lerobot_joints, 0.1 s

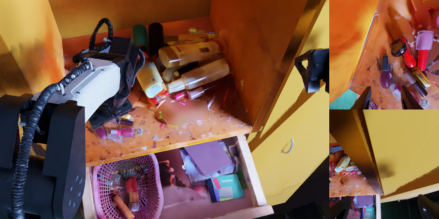R joints -18 52 65 -49 -17 -10, 273 -272 302, 83 2 -56, 1 -100 -3, 94. L joints -21 109 79 -49 -23 -43, 388 151 68, 29 30 -91, 43 -89 -16, 43. Camera -59 75 705, 56 -10 -82, -18 -98 0
{"right_j1.pos": -18.4, "right_j2.pos": 51.9, "right_j3.pos": 65.4, "right_j4.pos": -49.2, "right_j5.pos": -16.5, "right_j6.pos": -9.7, "right_grip.pos": 100, "left_j1.pos": -20.8, "left_j2.pos": 109.5, "left_j3.pos": 79.2, "left_j4.pos": -49.4, "left_j5.pos": -22.5, "left_j6.pos": -43.0, "left_grip.pos": 46}

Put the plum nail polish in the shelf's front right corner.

{"right_j1.pos": -18.4, "right_j2.pos": 51.9, "right_j3.pos": 65.4, "right_j4.pos": -49.2, "right_j5.pos": -16.5, "right_j6.pos": -9.7, "right_grip.pos": 100, "left_j1.pos": -20.1, "left_j2.pos": 109.4, "left_j3.pos": 78.1, "left_j4.pos": -48.8, "left_j5.pos": -22.2, "left_j6.pos": -43.0, "left_grip.pos": 47}
